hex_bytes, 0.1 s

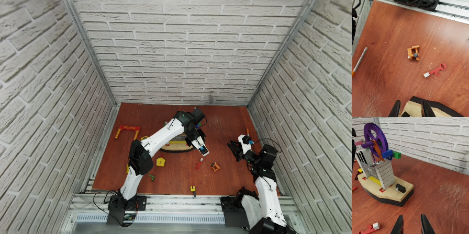R 316 706 370, -62 22 76, 78 0 63, 22. L 152 705 349, 53 81 -24, -81 40 -43, 25. Camera 915, 1 79 62, 100 -2 0

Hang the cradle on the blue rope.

800800800800800800C348267F69267C784578ABA0
